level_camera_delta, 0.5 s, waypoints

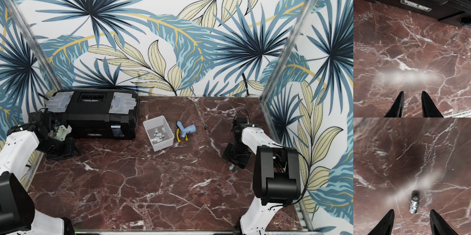R 258 843 413, -1 100 -2, 84 0 -54, 51. L -395 751 404, 27 93 24, 95 -30 11, 27. Camera 880, 1 78 62, 100 -1 0

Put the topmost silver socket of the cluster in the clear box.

R502519494499500499501 L500500500500500500499
